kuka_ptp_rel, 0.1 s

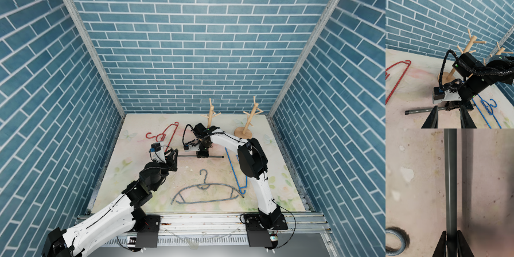R joints 37 129 104 -55 -12 -50, 356 4 41, -1 25 -97, 100 -4 -2, 11. L joints -44 40 25 7 -21 -29, 257 137 259, 91 -40 -14, -30 -85 44, 26. Camera -124 65 892, 63 -2 -77, -2 -100 2

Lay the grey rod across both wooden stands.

R: PTP_REL {A1 -0.03, A2 -0.06, A3 0.01, A4 0.21, A5 -0.12, A6 0.07}
R: GRIP(0.0)
L: GRIP(25.6)
